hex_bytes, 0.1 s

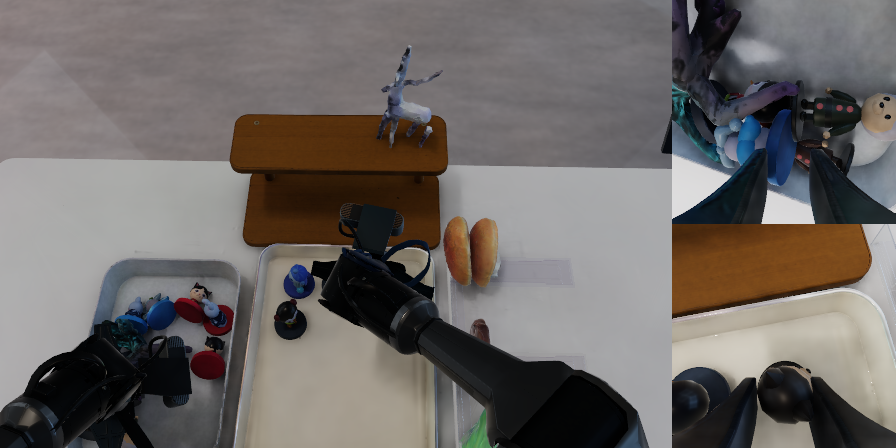R 22 806 413, 13 86 49, 96 0 -26, 26. L -310 795 250, -30 93 20, 15 26 -95, 22. Camera 866, -4 85 53, 100 4 0

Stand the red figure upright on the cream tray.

7FA7F97FC80C7F87F9956800800800800800800FFF
